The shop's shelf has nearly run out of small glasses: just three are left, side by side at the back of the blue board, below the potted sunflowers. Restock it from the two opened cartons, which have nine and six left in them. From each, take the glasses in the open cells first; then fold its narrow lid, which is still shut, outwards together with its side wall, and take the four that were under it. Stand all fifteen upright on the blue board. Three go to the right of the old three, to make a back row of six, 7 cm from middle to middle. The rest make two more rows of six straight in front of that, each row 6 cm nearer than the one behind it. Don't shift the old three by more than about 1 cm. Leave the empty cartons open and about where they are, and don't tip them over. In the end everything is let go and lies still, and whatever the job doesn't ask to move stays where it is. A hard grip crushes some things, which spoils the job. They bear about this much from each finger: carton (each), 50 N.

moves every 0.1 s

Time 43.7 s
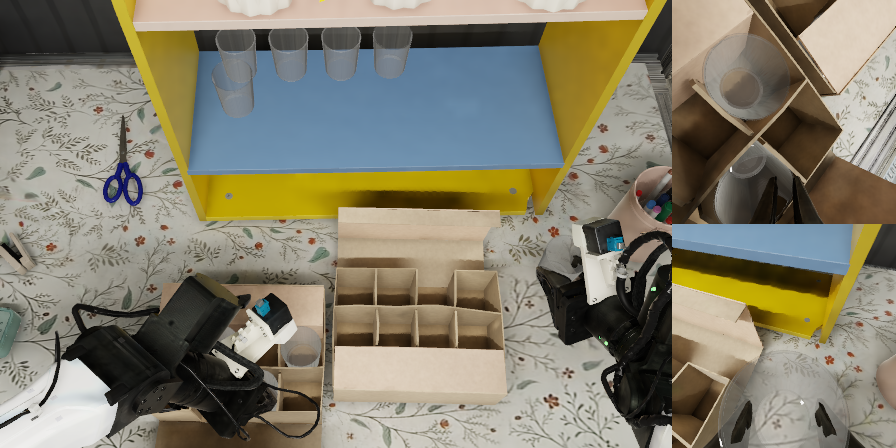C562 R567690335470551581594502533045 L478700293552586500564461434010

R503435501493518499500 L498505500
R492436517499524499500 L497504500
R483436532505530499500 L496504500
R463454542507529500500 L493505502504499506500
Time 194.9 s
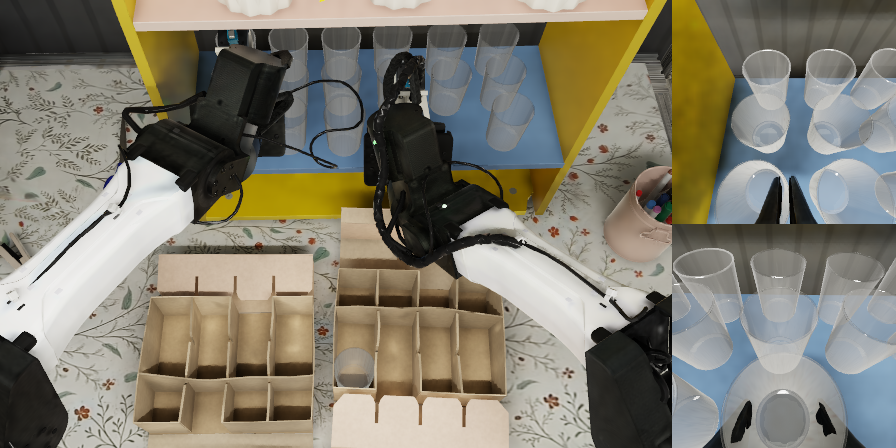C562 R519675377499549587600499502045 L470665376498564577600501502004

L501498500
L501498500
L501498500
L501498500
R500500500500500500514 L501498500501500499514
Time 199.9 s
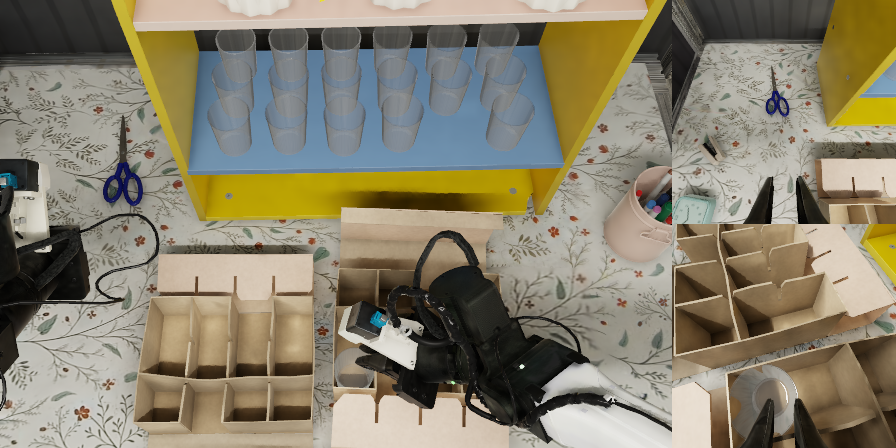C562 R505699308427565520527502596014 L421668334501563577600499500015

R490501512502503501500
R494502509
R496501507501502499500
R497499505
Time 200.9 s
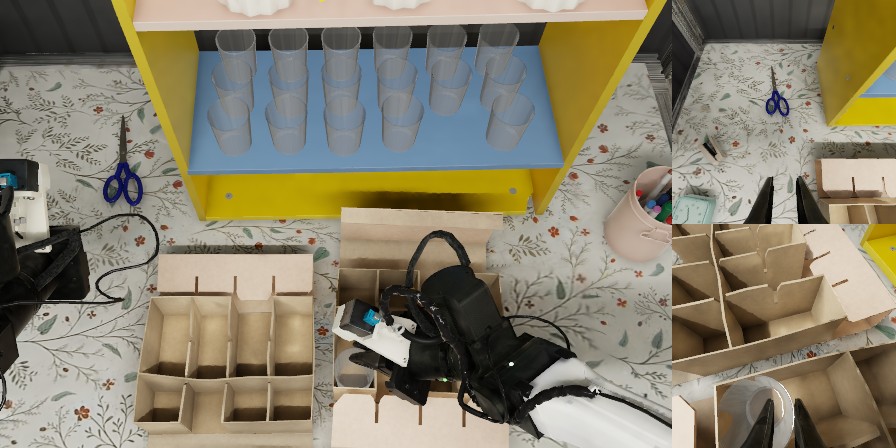C562 R503700309427565520528501596014 L421668334501563577600499500015

R499499504
R499499504
R499499504
R500499503
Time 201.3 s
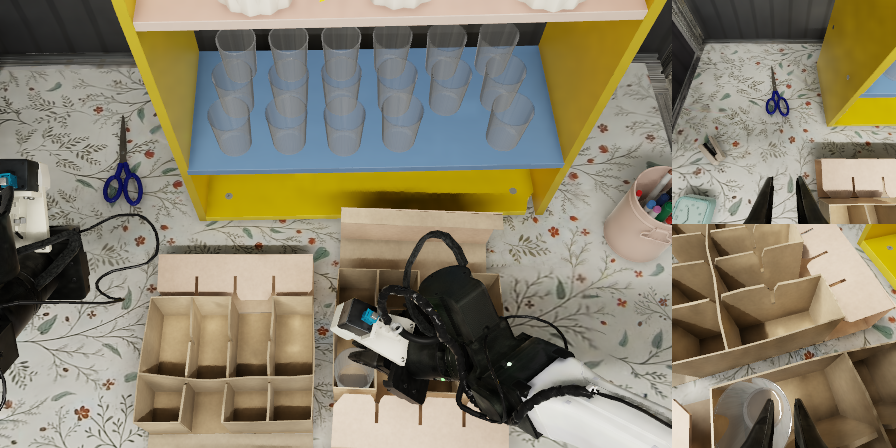C562 R503701310428565522529500596014 L421668334501563577600499500015

R500499502
hold
hold
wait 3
R500500499499500500495
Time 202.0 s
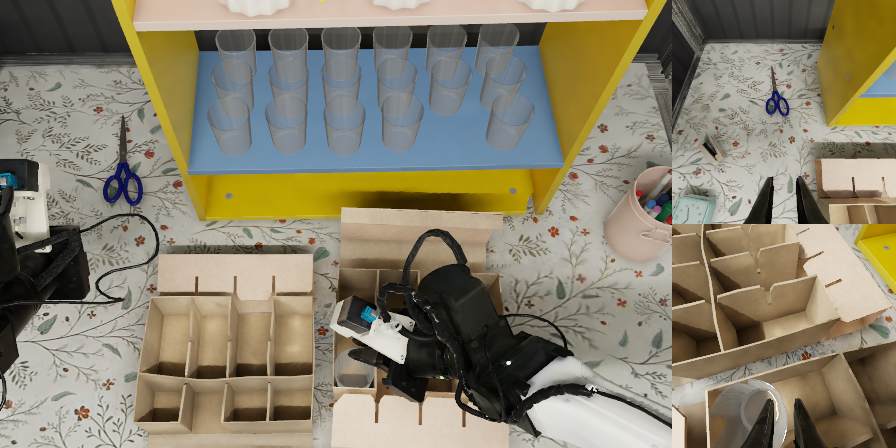C562 R503700310428566522530500595013 L421668334501563577600499500015

R500500499499500500495
R500499500499500500493
R500500499499500500494
R500500499499500500495
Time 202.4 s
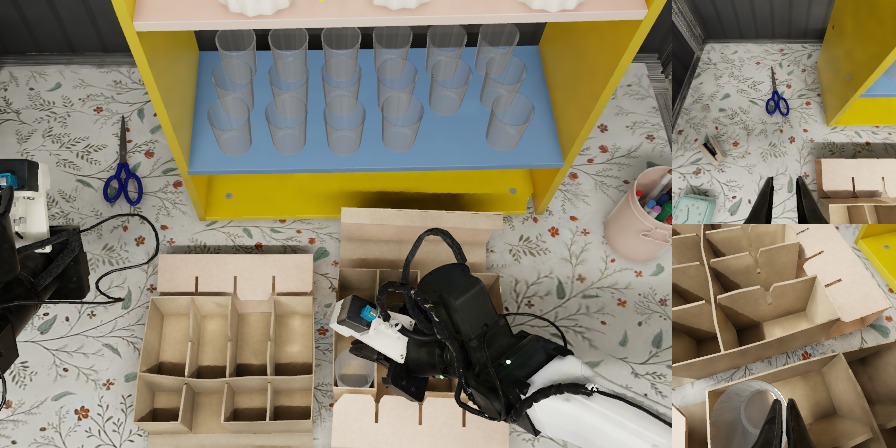C562 R503700310428566522530500595004 L421668334501563577600499500015

R500500500500500500495
R500496499
R501491499499500500504
R501481499
R501470499
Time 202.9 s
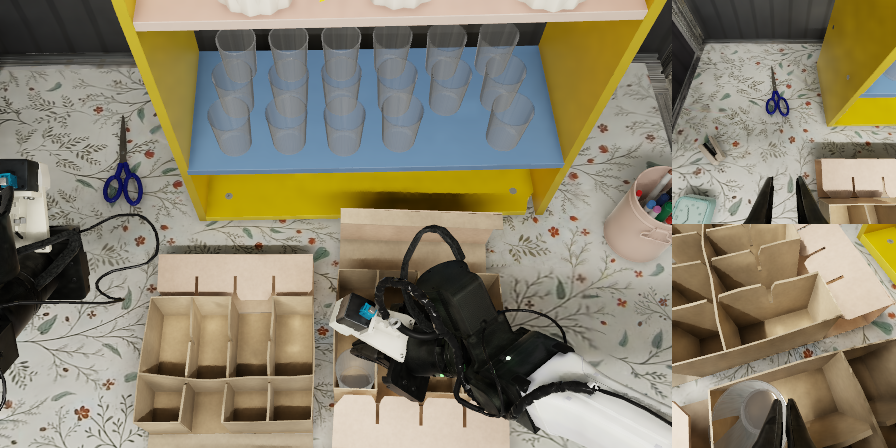C562 R503699310429568521530502595004 L421668334501563577600499500015

R500458500
R500452500
R501447498500500501500
R503444496
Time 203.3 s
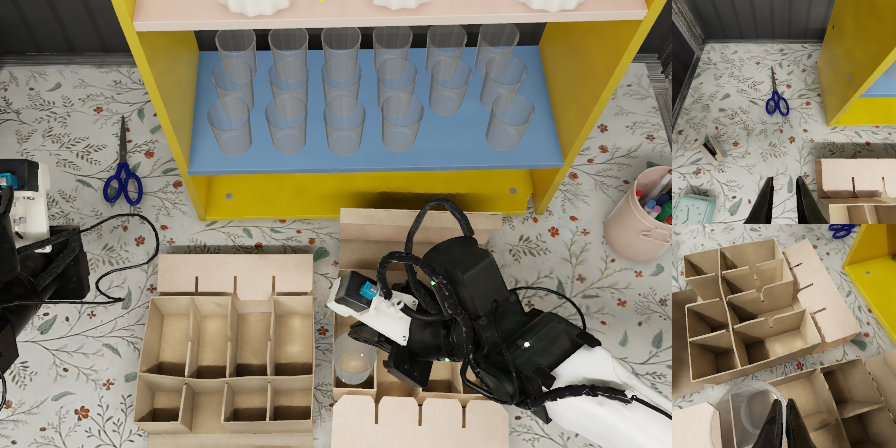C562 R502684311428566522530501595004 L421668334501563577600499500015

R515444505496510498500
R527446513494520496500
R539453532496533497500
R547458547499542499500
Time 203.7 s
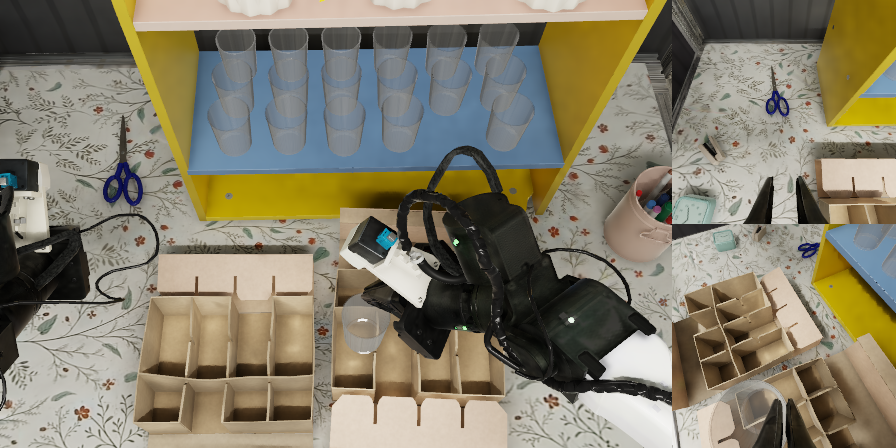C562 R508666317434567533547503588004 L421668334501563577600499500015

R550465555501546500500
R550467557503547501500
R550471558505547502500
R550478559506547502500
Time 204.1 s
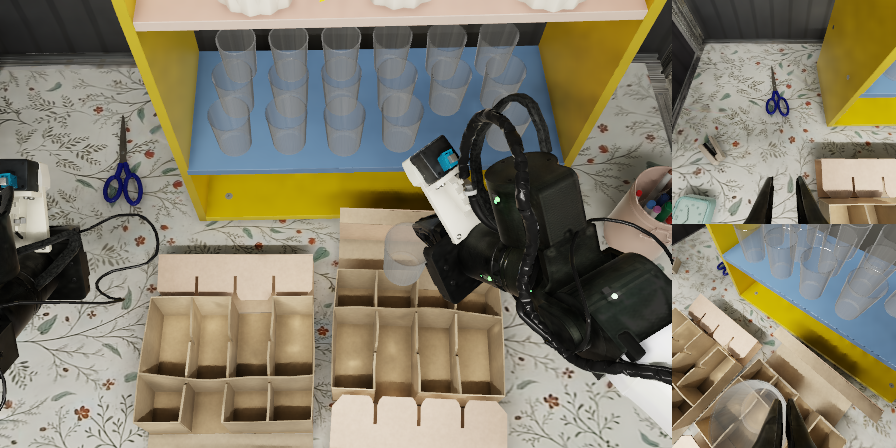C562 R520657331451566557577502564004 L421668334501563577600499500015

R551489559505547501500
R551490560506548502500
R547490564508545502500
R545488567510543502500
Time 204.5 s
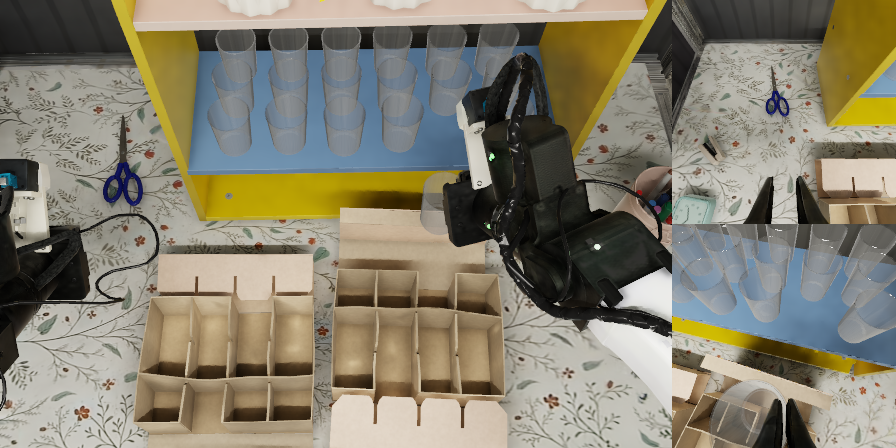C562 R533659347481569570597500526004 L421668334501563577600499500015

R528492568510528502500
R514495566509515502500
R505497557509506502500
R501497550508503501500
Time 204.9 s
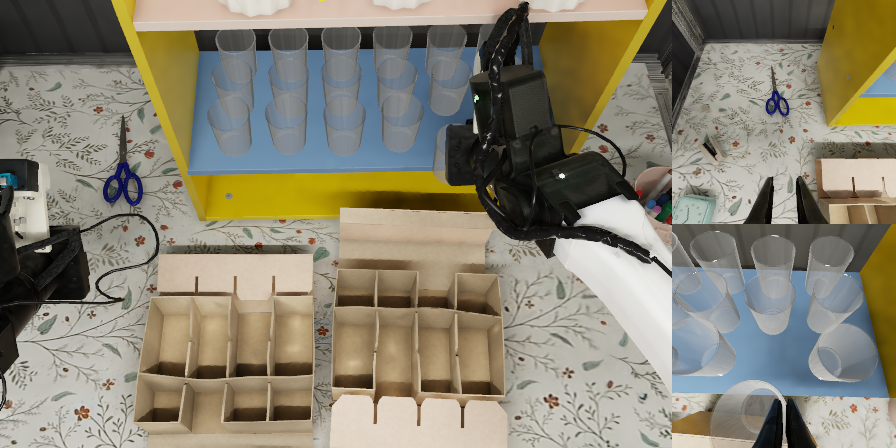C562 R540664367498568573600499504004 L421668334501563577600499500015

R500494541508501501500
R500492537507500501500
R501494527507500501500
R503498519506501500500
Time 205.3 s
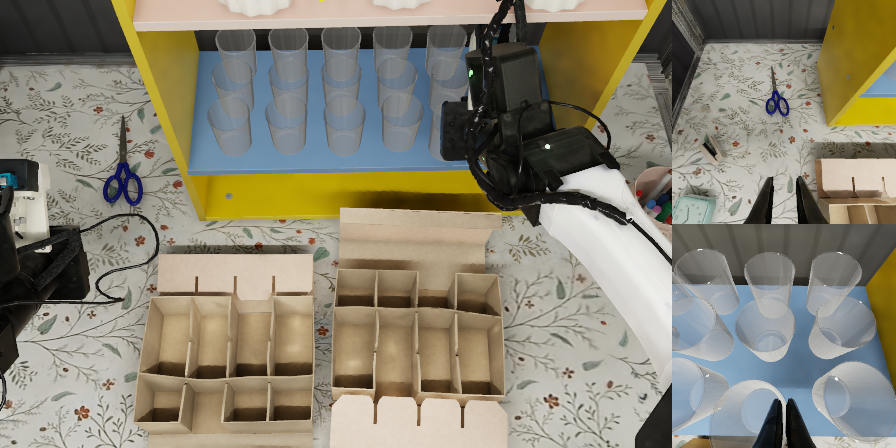C562 R539665375498567574600500503004 L421668334501563577600499500015

R502497512505501500500
R503497510505500500500
R503497509504500500500
R503497509504500499500
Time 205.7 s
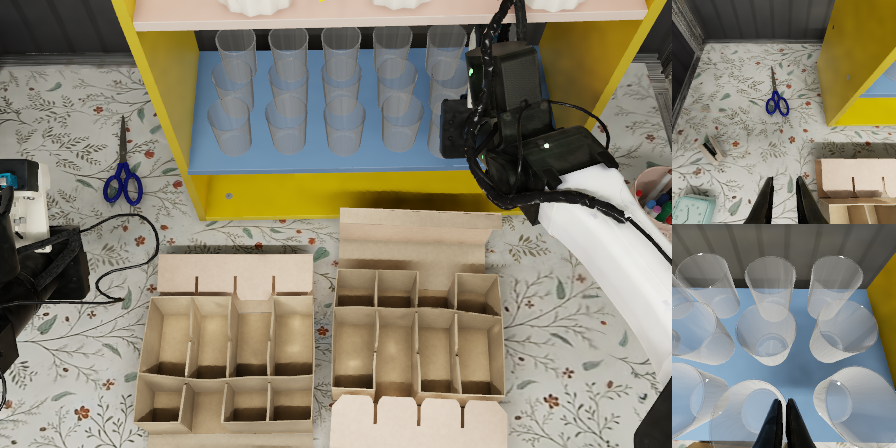C562 R539665376497566575600501503004 L421668334501563577600499500015

R503497508504501499500
R503497508504501499500
R503497507504501499500
R504498505503501499500
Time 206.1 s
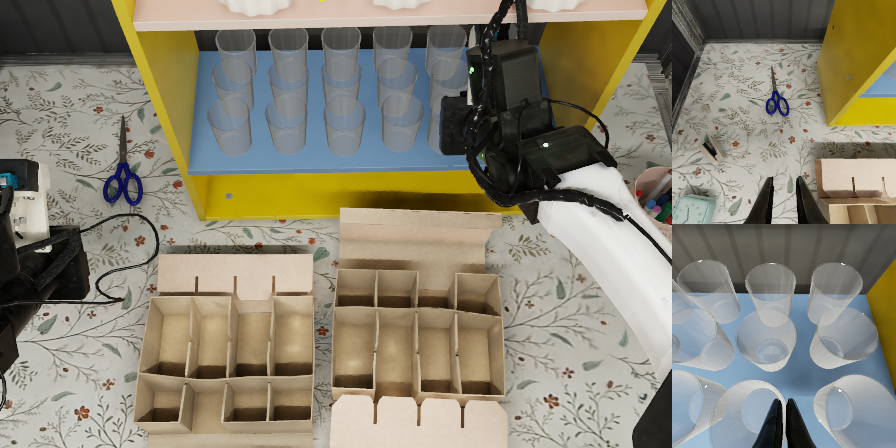C562 R539665377497565576600501504004 L421668334501563577600499500015

R503499503
R502501501
R502502499
R501502499
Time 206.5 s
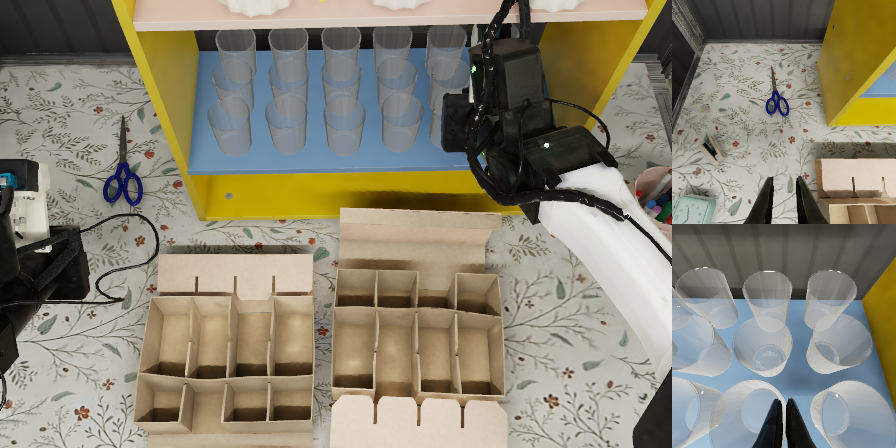C562 R540664378498563578600500503004 L421668334501563577600499500015

R500502499
hold
hold
R500501499499500500514
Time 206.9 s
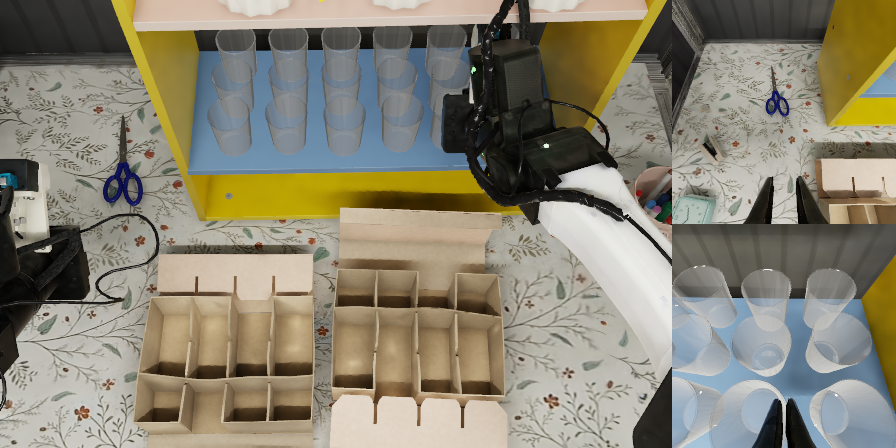C562 R540664378498563578600500503004 L421668334501563577600499500015

R500501499499500500510
R500500499499500500506
hold
hold
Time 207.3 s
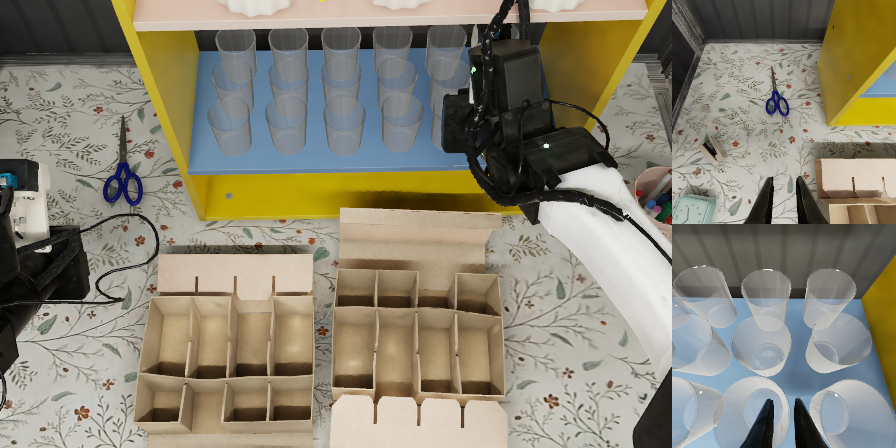C562 R540664378498563578600500503014 L421668334501563577600499500015

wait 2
R500497498
R501493496498500499500
R501489486
R501486476501501500500
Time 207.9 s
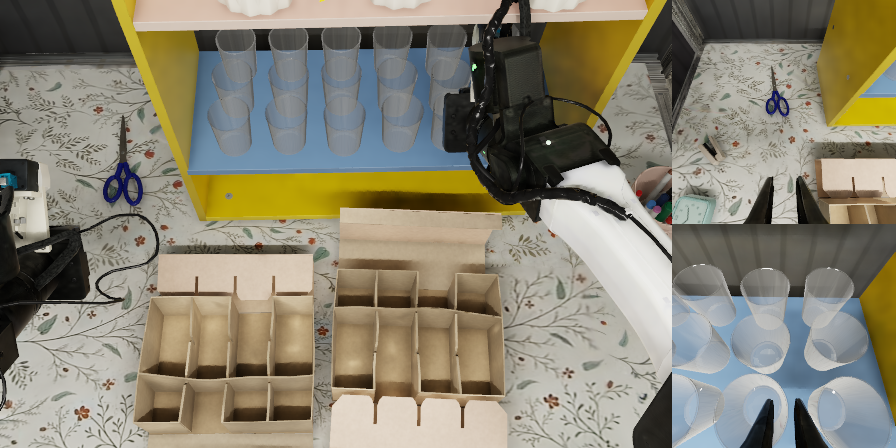C562 R540664378499564577600499503014 L421668334501563577600499500015

R503487459
R505483445501501501500
R511484438
R520489436502500502500
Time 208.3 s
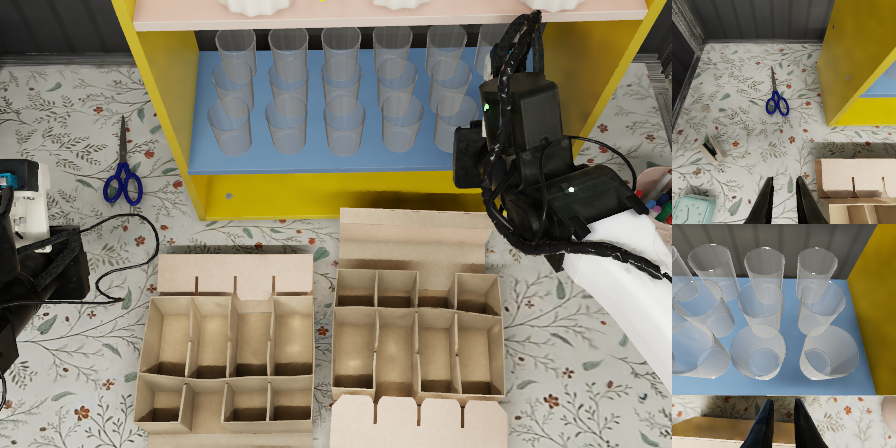C562 R543661362499564577600499502014 L421668334501563577600499500015

R534503441501499502500
R543512447502497501500
R547518454501497501500
R545519457501495501500
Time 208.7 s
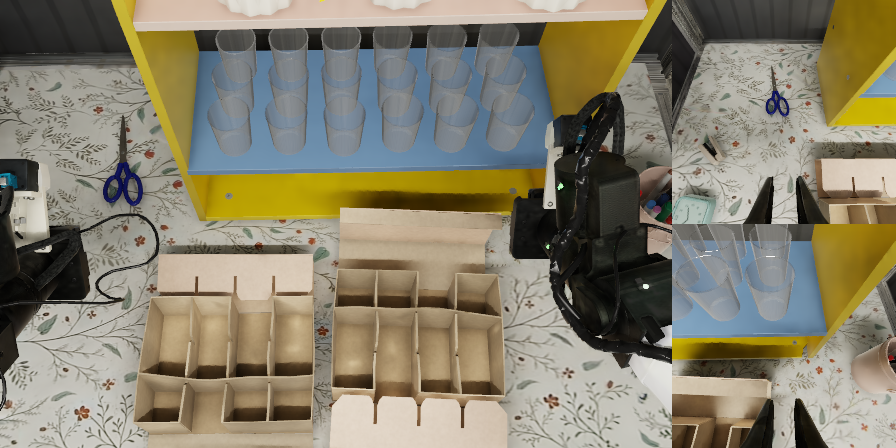C562 R559666344502565576600498499014 L421668334501563577600499500015

R533511468502497502500
R525506476503499502500
R509502488503498501500
R500502493502496501500
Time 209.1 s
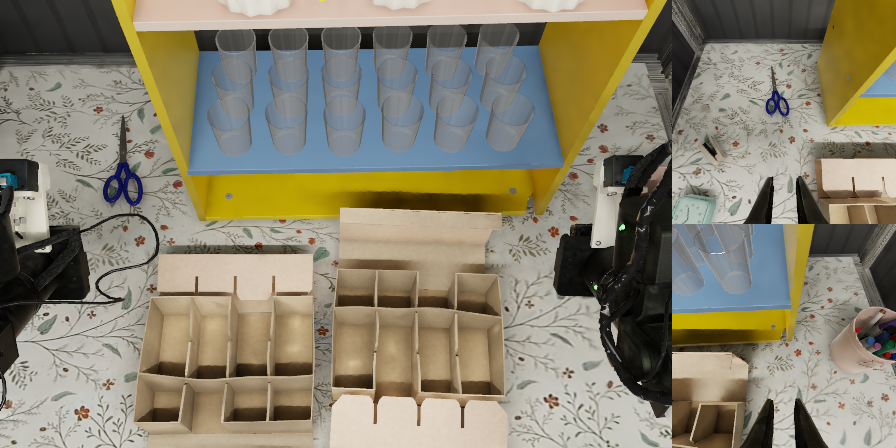C562 R568669336503565576600499497014 L421668334501563577600499500015

R495499498502496501500
R496498498503497501500
R496498499503497501500
R497498499503497501500
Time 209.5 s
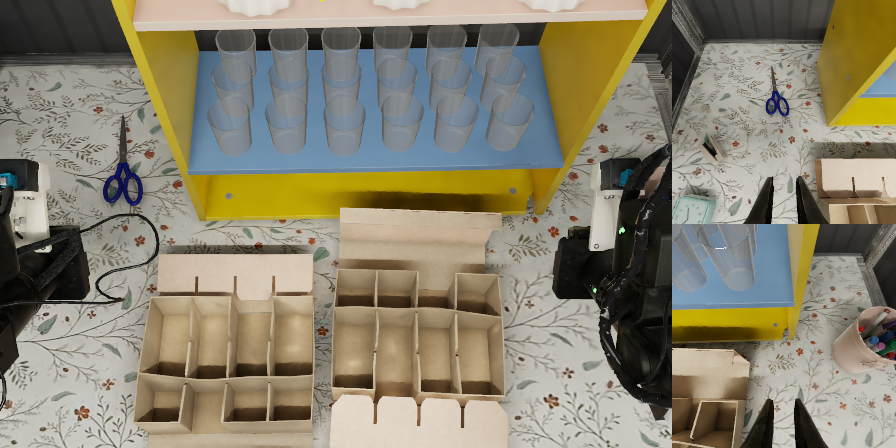C562 R568669336502565576600499499014 L421668334501563577600499500015

R497496499502498501500
R498496500
R499498500
hold
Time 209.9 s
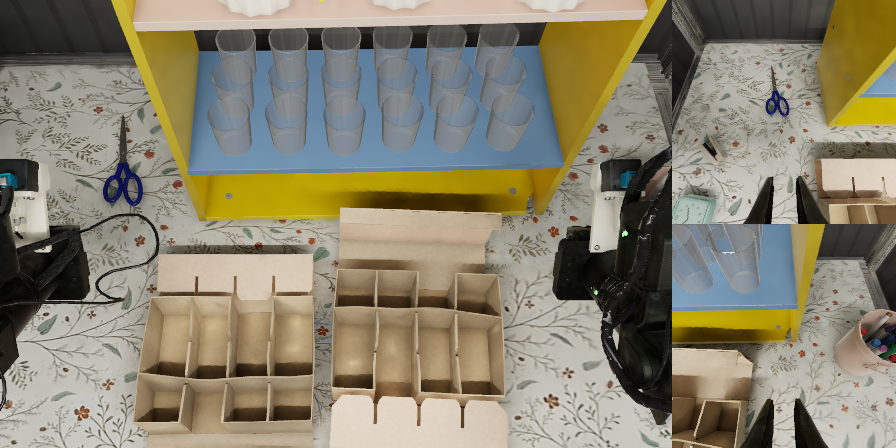C562 R567669336500564577600500500014 L421668334501563577600499500015

hold
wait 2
L509511484491508500500
L518522468482516500500
L527529450472524502500
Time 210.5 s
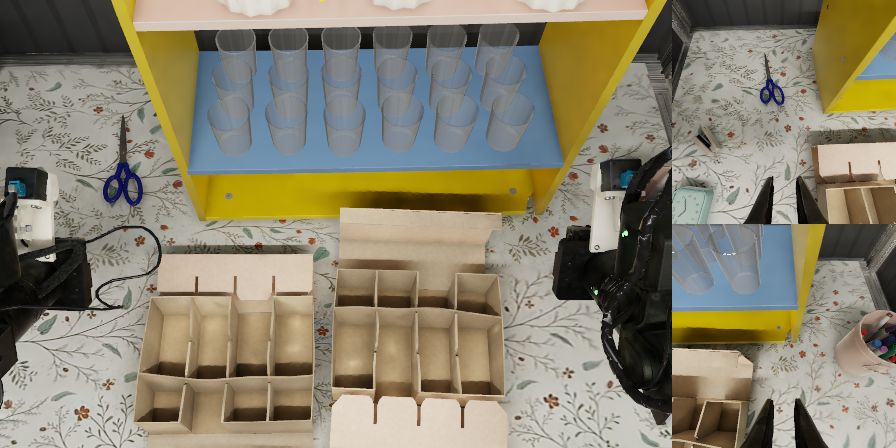C562 R567669336500563577600500500014 L423672330506570571600499493015

L532530440468530504500
L533525438468531507500
L533525438468532509500
L530526440468531512500
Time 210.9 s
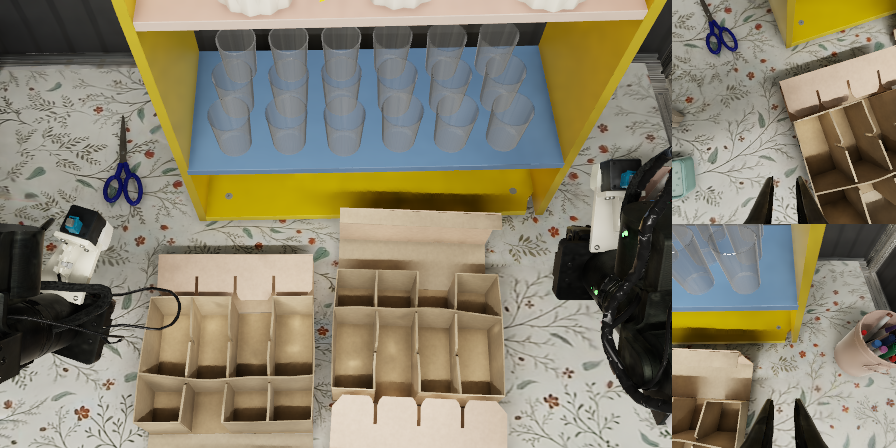C562 R567669336500563577600500500014 L433679314517588544594500465015

L526525442469529514500
L525524444472528516500
L522523446474527518500
L519528463483520514500
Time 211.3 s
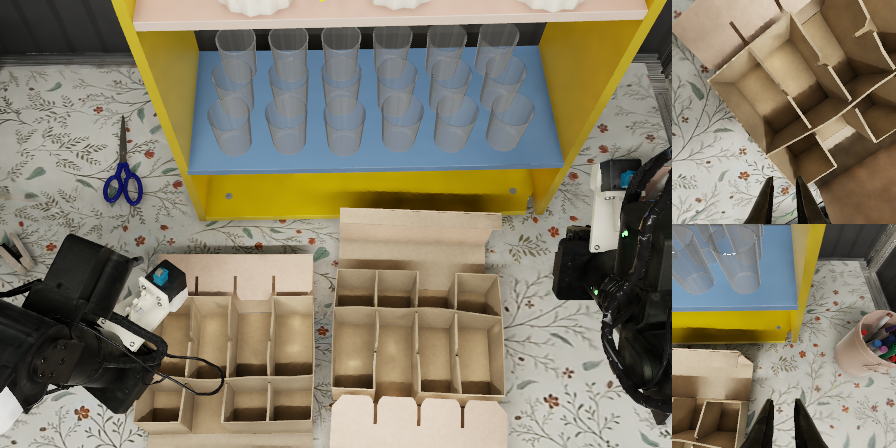C562 R567669336500563577600500500014 L442687300515597517581498441015

L516532481491514510500
L509534493497507505500
L505536499499504503500
L501528501500501502500
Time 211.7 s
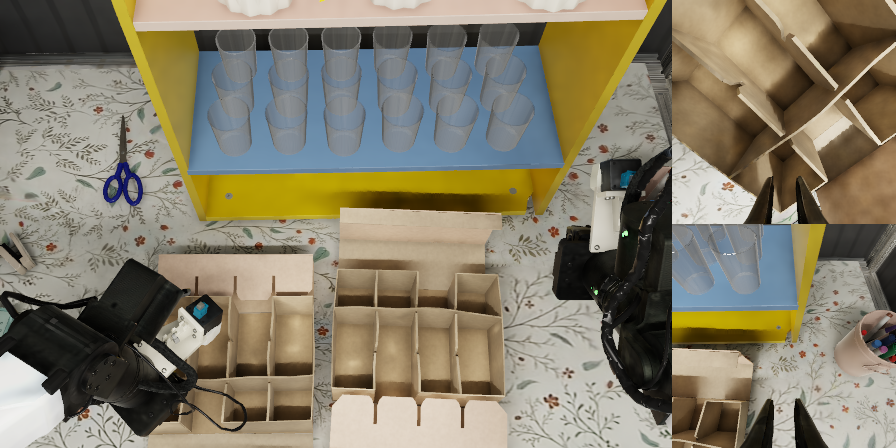C562 R567669336500563577600500500014 L447698295509599507572499431015

L499522500499500502500
L500513500
L501509501497500502500
L502506502497500502500
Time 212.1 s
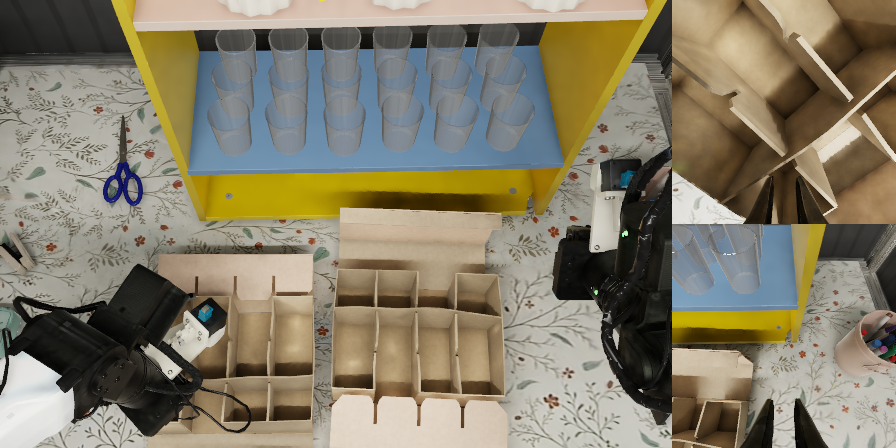C562 R567669336500563577600500500014 L447701295509599508572499431015

L502504503497500502500
L504501505
L505499507
L506498509
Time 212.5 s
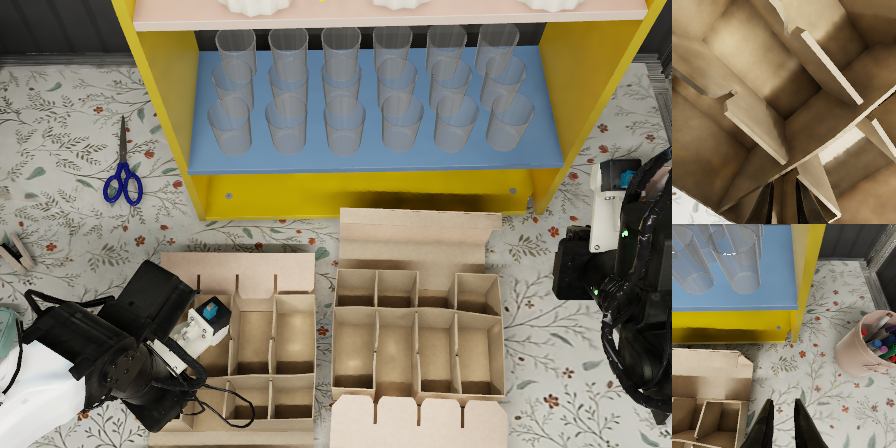C562 R567669336500563577600500500014 L447703296508600505572498431014

L507498510
L505498507
L502498503500501501500
L498488496498501502500
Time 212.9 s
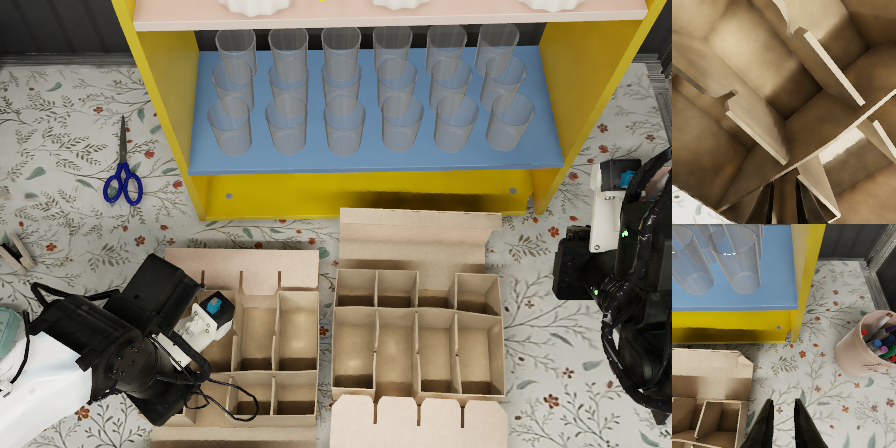C562 R567669336500563577600500500014 L448703298507600505572498431014

L495478492496501503500
L494465494497499502500
L493458495498498501500
L484457513506489495500
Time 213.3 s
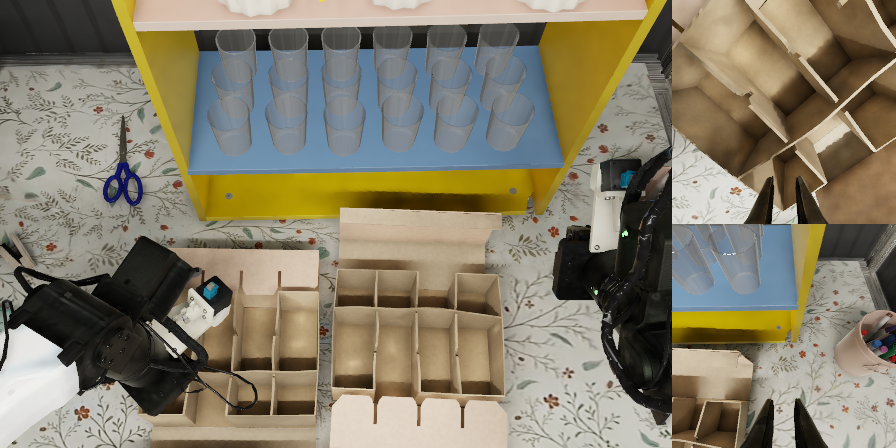C562 R567669336500563577600500500014 L449693300509599509573499432014

L476458532513481489500
L466460544518473486500
L466459550522471485500
L467458554525471487500
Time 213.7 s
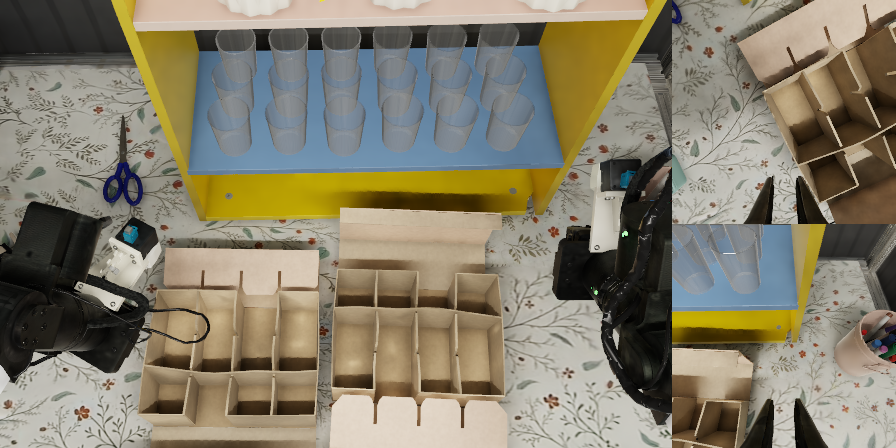C562 R567669336500563577600500500014 L438683311514595527588500453014

L465456557528470488500
L472464544522476492500
L478472531516482495500
L489481519510490497500
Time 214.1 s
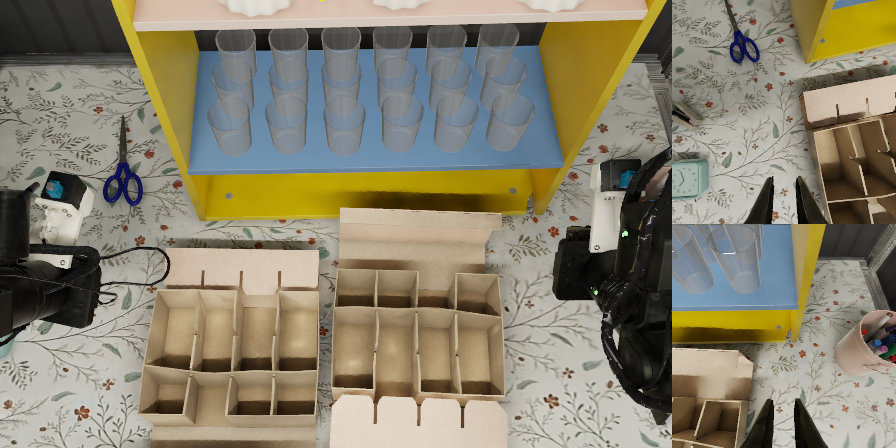C562 R567669336500564577600500500014 L427674324511586550598499479014

L494486512506495498500
L497489508505497499500
L498490506504498500500
L499490506504498500500
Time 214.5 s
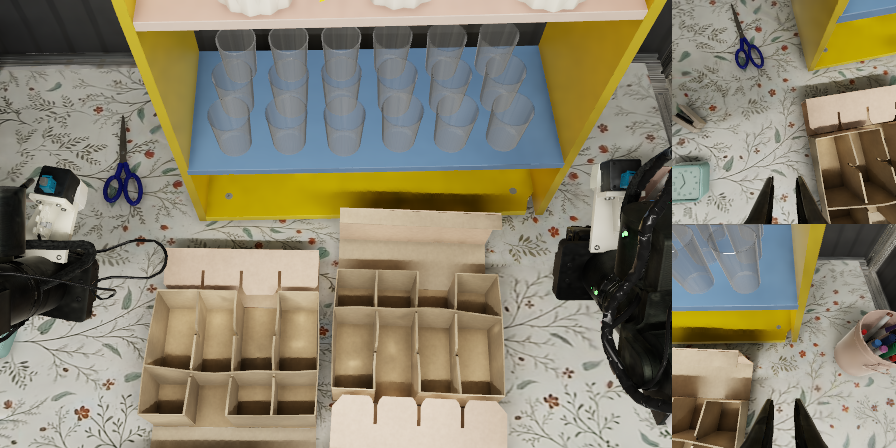C562 R567669336500564577600500500014 L427673325511585552598499481014

L499491505503499500500
L499491504503499500500
L499493503
L499497501
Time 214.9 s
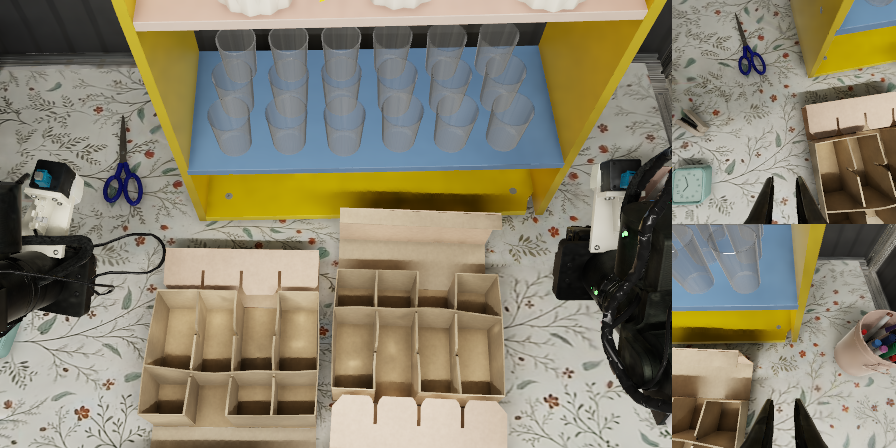C562 R567669336500564577600500500014 L427671326511583554598499482014

hold
hold
hold
hold
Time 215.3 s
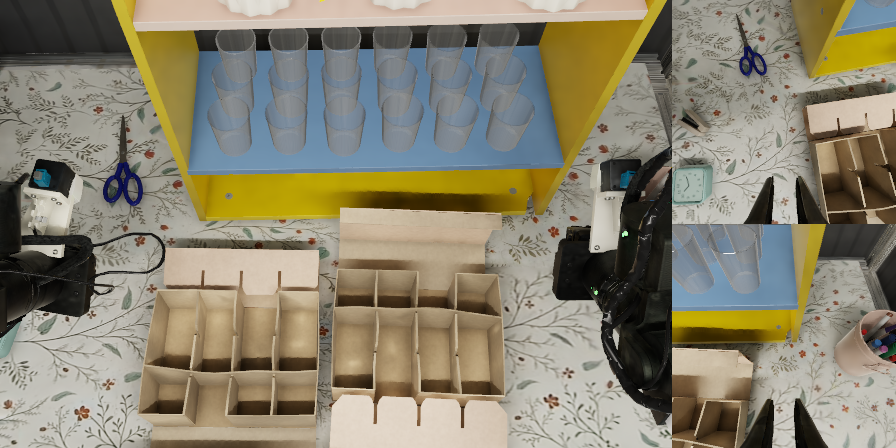C562 R567669336500564577600500500014 L426671326511583555598499482014

hold
hold
hold
hold
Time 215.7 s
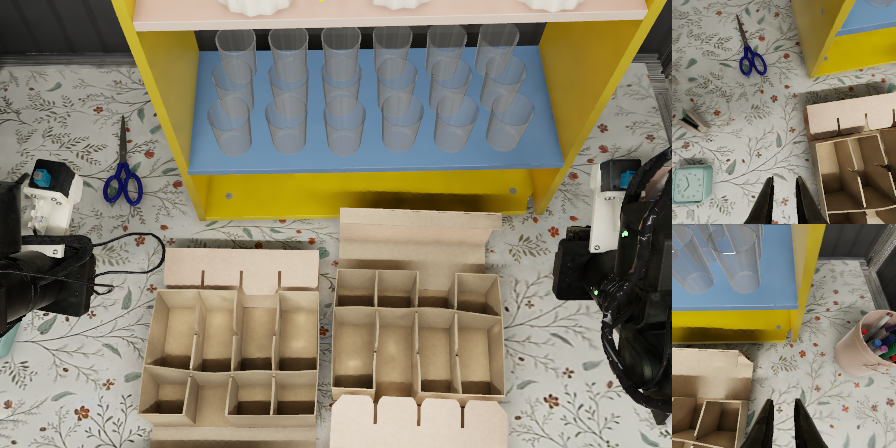C562 R567669336500564577600500500014 L426671326511583555598499482014

hold
hold
hold
hold
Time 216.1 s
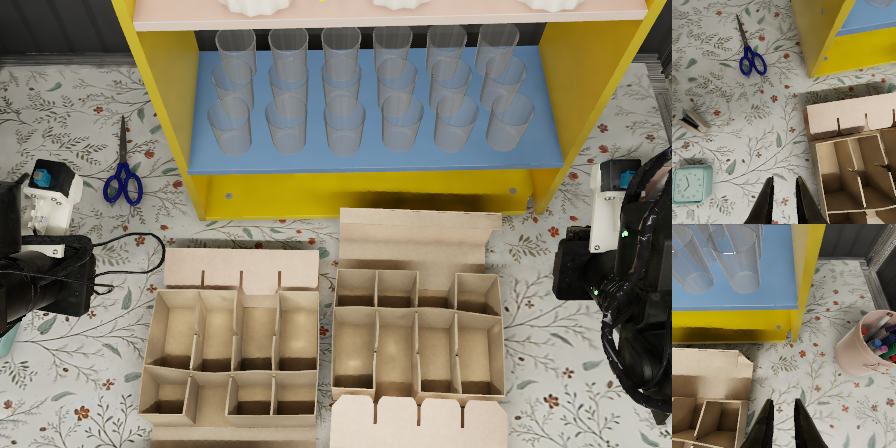C562 R567669336500564577600500500014 L426671326511583555598499482014

done
